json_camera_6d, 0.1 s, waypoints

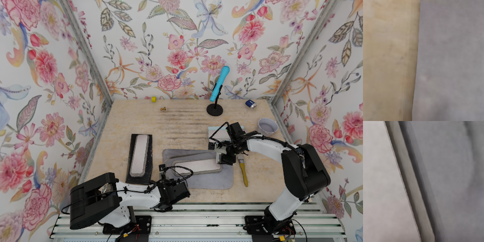R 207 190 907, -36 48 80, 17 -81 56, 64. L -78 302 849, -8 -6 99, 98 -16 7, 38. Camera 863, -1 -64 -77
{"right": {"position": [0.207, 0.190, 0.907], "rotation": [-0.917, -0.339, -0.211, 0.171, -0.811, 0.559], "gripper": 0.064}, "left": {"position": [-0.078, 0.302, 0.849], "rotation": [-0.158, -0.985, -0.068, 0.984, -0.163, 0.075], "gripper": 0.038}}

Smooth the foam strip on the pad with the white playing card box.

{"right": {"position": [0.228, 0.205, 0.895], "rotation": [-0.940, -0.301, -0.159, 0.151, -0.786, 0.599], "gripper": 0.053}, "left": {"position": [-0.086, 0.309, 0.851], "rotation": [-0.128, -0.991, -0.048, 0.986, -0.133, 0.100], "gripper": 0.038}}
